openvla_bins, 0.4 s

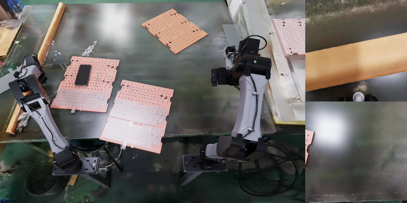R 297 -91 782, -1 5 100, 100 -1 1, 92. L -688 -77 1103, -53 36 77, 18 -84 52, 25. Camera 932, 1 -51 -86

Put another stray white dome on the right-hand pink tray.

128 128 128 128 128 128 255 127 128 128 128 128 128 70
